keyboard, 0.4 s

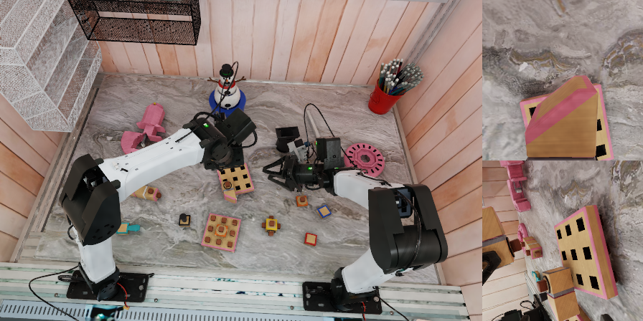R 98 764 400, -87 44 23, 42 90 -12, 43. L -24 730 426, 11 92 38, 99 -15 7, 31. Camera 853, 2 86 50, 100 -2 0

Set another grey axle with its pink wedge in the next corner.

R> f1 s1 L> d7 f19 w3 k3 q3 j2 x12
